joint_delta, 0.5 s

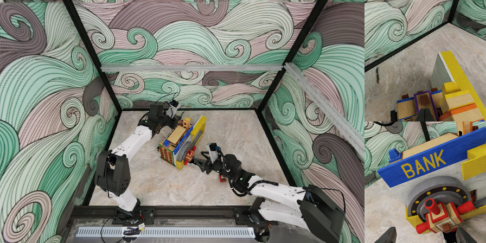R joints 45 66 22 29 -7 17, 242 -29 169, 59 77 -25, 70 -64 -31, 63. L joints -18 97 78 -12 27 9, 448 77 246, 59 -67 -45, -72 -69 9, 0. Camera -116 52 876, 65 1 -76, 0 -100 -1

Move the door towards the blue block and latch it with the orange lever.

R490551566393488278499 L499504487516513505500
